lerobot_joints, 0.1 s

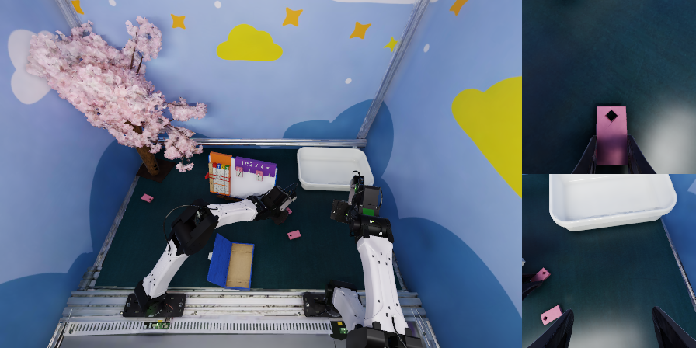R joints -10 54 54 -49 1 0, 264 -358 212, 65 -13 -75, -20 -98 -1, 72. L joints -52 135 98 -16 2 1, 356 -160 16, 36 -50 -79, -81 -58 0, 27. Camera -135 -51 894, 63 -1 -78, 0 -100 1
{"right_j1.pos": -10.3, "right_j2.pos": 54.0, "right_j3.pos": 54.3, "right_j4.pos": -48.9, "right_j5.pos": 0.6, "right_j6.pos": 0.5, "right_grip.pos": 74, "left_j1.pos": -52.2, "left_j2.pos": 134.9, "left_j3.pos": 98.1, "left_j4.pos": -15.8, "left_j5.pos": 1.6, "left_j6.pos": 1.5, "left_grip.pos": 28}

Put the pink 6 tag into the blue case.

{"right_j1.pos": -10.3, "right_j2.pos": 54.0, "right_j3.pos": 54.3, "right_j4.pos": -48.9, "right_j5.pos": 0.6, "right_j6.pos": 0.5, "right_grip.pos": 76, "left_j1.pos": -52.2, "left_j2.pos": 134.2, "left_j3.pos": 98.4, "left_j4.pos": -16.4, "left_j5.pos": 1.6, "left_j6.pos": 1.5, "left_grip.pos": 0}
